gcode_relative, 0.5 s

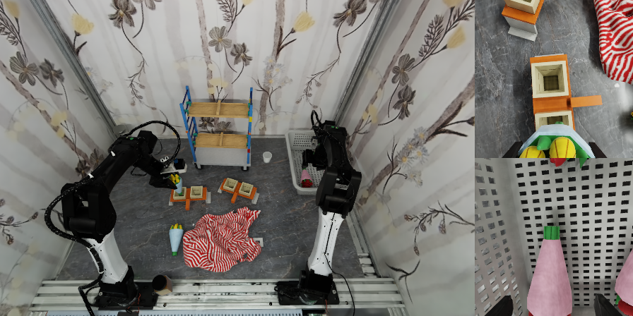R 473 -399 94, 14 8 -99, -12 -99 -10, 59. L 366 179 150, -1 -54 -84, -100 4 -1, 50. Camera -123 -67 891, 63 0 -77, -1 -100 0

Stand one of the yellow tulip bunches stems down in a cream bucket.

T1 G91 G1 X-0.2 Y-0.4 Z-1.2 A0.0 B0.0 C0.0 S60.0
T2 G91 G1 X-2.6 Y-0.1 Z-38.6 A-0.1 B0.6 C0.0 S37.9
